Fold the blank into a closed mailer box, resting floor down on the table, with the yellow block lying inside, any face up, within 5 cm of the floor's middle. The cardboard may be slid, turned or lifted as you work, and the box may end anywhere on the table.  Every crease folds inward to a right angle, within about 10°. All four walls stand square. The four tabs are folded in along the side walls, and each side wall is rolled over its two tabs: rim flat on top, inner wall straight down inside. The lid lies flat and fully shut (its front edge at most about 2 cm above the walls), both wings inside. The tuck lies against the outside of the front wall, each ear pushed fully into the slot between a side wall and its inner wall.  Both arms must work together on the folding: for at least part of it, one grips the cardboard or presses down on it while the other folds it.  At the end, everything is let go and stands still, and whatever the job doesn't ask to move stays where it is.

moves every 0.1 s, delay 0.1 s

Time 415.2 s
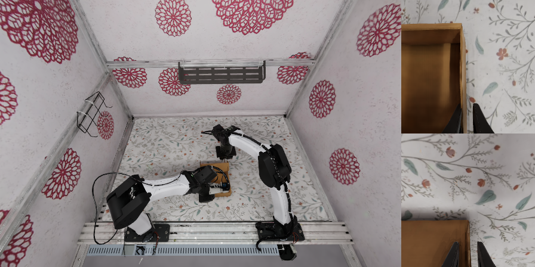C551 R530710372504599510600495508022 L512715321545589503503502400015

R500502504497501501500 L506489504500497496500
R500496505497501501500 L506486504500497497500
R500492506497501501500 L506483504499498497500
R501491505497501501500 L507480505500498497500
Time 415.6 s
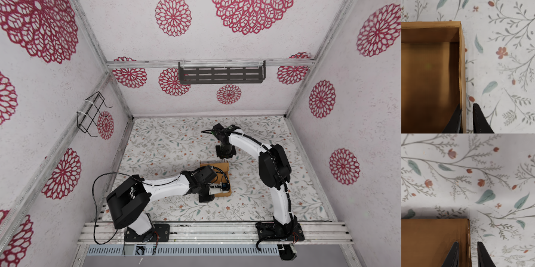C551 R530707373504599510600495508022 L512715321544590502502501400015

R506492503496501500500 L509476506500498496500
R511491502495501500500 L510474507501498495500
R513488503496501500500 L511473508504496495494
R514485504496501500500 L511471509507495495494
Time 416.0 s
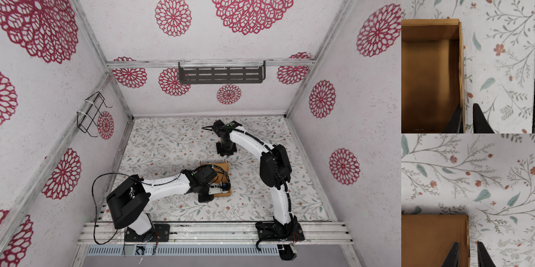C551 R531702374504599510600495508022 L511714320542591501502500400014

R524486501499501501522 L511469510509493495500
R535487498502500502522 L511467511510492494500
R533491497503500502512 L513468509509493493500
R534487501507500504500 L513469510509493493500
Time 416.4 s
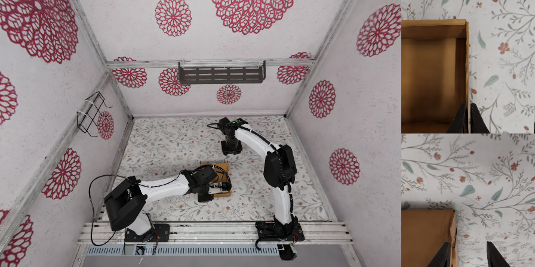C551 R539699372506600508600494507044 L510712321540591507504506400009

R532487505510499505500 L513469510509492494500
R527493505508499504500 L513471509508493494500
R522492498508499503505 L514475514510491493495
R516493491509499503505 L516479519513490493495
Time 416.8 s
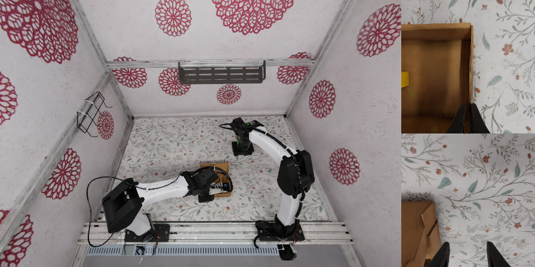C551 R550695370503599513600496506045 L510710322538591514506512401007

R518494481510499503500 L517481523516489492495
R520490480511499503500 L519484525517489491500
R514491494510500502500 L517489525517488492500
R507494505507500502500 L517491526517488492500
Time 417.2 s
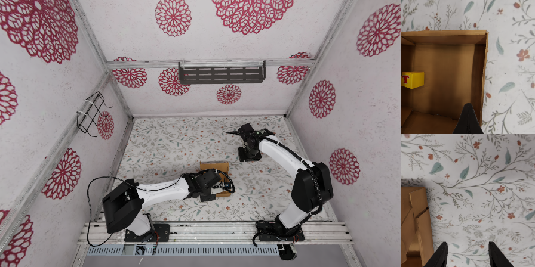C551 R556693360501598520600497508048 L512709326538589527511524404000

R501500512504501501500 L517493526517488493504
R501504510 L517493527517488492500
R501505509 L517492527517488492500
R501505508 L517491526518488491500
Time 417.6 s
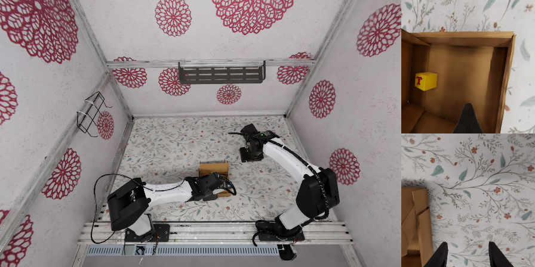C551 R556691360500597524600497508048 L513712332534584541516538409000

R501505508 L518490526518488491500
R501505508 L517489524517488490500
R501505508 L516487521514489490500
R501505507 L513482519510491490500
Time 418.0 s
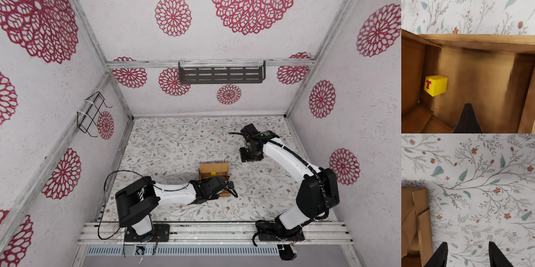C551 R556691361501597525600497508048 L515715337530578555521551416000

R502505508 L511479517507493490500
R501505508 L510479515505495490500
R501505507 L510478514504496490500
R501505507 L509477515504496490500
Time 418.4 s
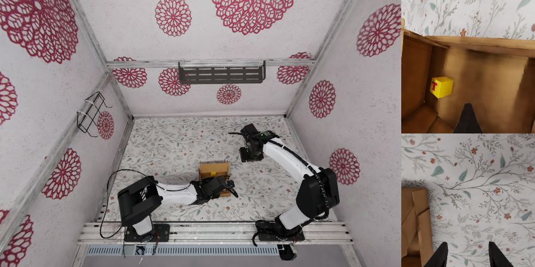C551 R556691361501597525600497508048 L515714339530576558523554419000

R501505508 L509476515504496490500
R501505508 L511477513503496490500
R501505508 L512477511503497490500
R501505508 L513477510503497489500
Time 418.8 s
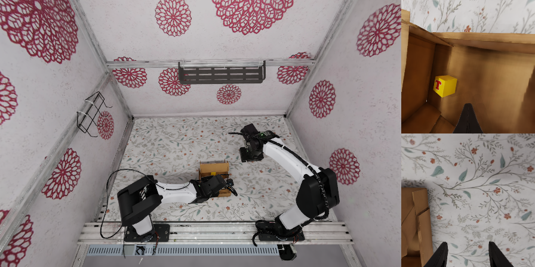C551 R556691361501597525600497508048 L514714340529575559523554419000

R501505507 L514477509503497489500
R502505507 L514477509503497489500
R501504505 L514477509503497489500
R501504503 L514477509503497489500
